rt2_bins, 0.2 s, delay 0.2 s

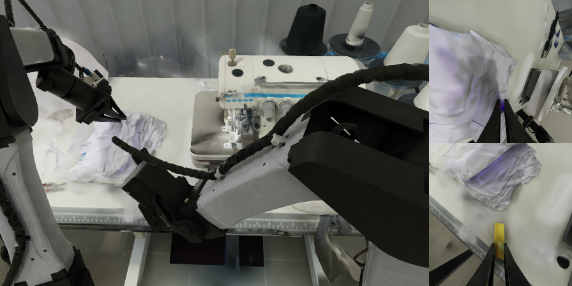R 226 138 35, 57 40 -72, 63 -78 6, 15. L 422 264 85, 21 -54 -82, 24 -78 58, 8. Camera -79 4 560, 66 3 -75, 4 -100 -1

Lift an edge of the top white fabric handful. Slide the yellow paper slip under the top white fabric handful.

0 130 132 126 128 128 128 254 128 128 128 128 128 128 255
